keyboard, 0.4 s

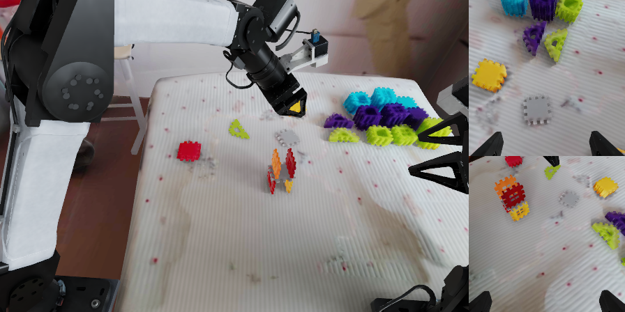R 333 333 315, -64 64 41, 54 1 84, 94. L 138 362 486, 60 77 20, 31 1 -95, 76. Camera 501, 3 75 67, 100 -3 0

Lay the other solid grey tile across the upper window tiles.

L> d16 f37 w27 k2 q3 j5 x1
